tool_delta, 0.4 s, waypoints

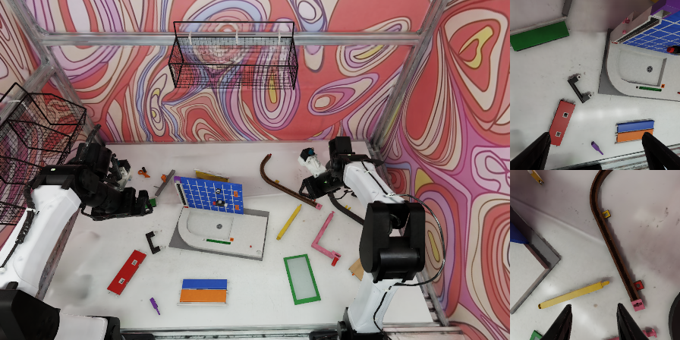R 166 753 538, -43 85 31, 81 21 55, 39. L -326 662 403, 19 95 27, 98 -19 0, 86. Camera 872, 0 77 64, 100 0 0

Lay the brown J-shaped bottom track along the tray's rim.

R543514568507520459496 L500500500
